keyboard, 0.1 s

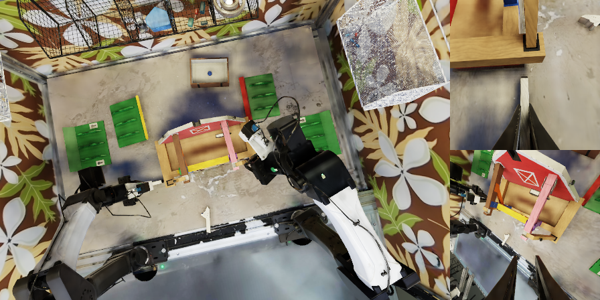R 73 614 15, -50 87 2, 70 39 60, 26. L -287 831 -64, 62 76 19, 23 6 -97, 12. Camera 867, 0 100 8, 100 0 0

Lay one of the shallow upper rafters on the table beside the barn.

R> x1 L> x12
